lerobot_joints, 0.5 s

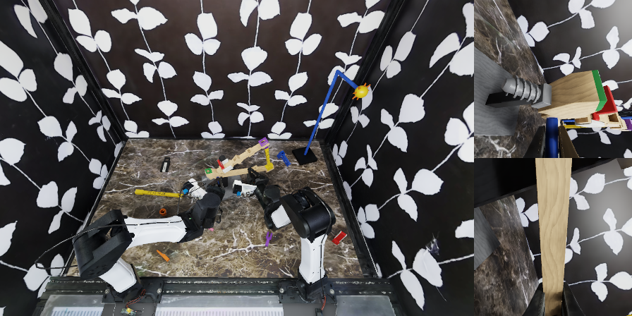R joints 24 113 34 80 0 -73, 431 -113 131, 92 40 1, 10 -27 96, 16. L joints -55 94 45 33 -45 -84, 346 20 178, 97 -15 -20, 14 -33 93, 13. Camera -118 -48 892, 64 -1 -77, 0 -100 1
{"right_j1.pos": 23.9, "right_j2.pos": 112.9, "right_j3.pos": 34.1, "right_j4.pos": 80.0, "right_j5.pos": -0.1, "right_j6.pos": -73.4, "right_grip.pos": 17, "left_j1.pos": -55.3, "left_j2.pos": 94.2, "left_j3.pos": 45.2, "left_j4.pos": 33.3, "left_j5.pos": -44.9, "left_j6.pos": -83.9, "left_grip.pos": 14}

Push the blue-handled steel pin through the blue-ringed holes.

{"right_j1.pos": 23.9, "right_j2.pos": 112.9, "right_j3.pos": 34.1, "right_j4.pos": 80.0, "right_j5.pos": -0.1, "right_j6.pos": -73.5, "right_grip.pos": 0, "left_j1.pos": -55.4, "left_j2.pos": 94.5, "left_j3.pos": 44.8, "left_j4.pos": 34.5, "left_j5.pos": -45.1, "left_j6.pos": -83.3, "left_grip.pos": 31}
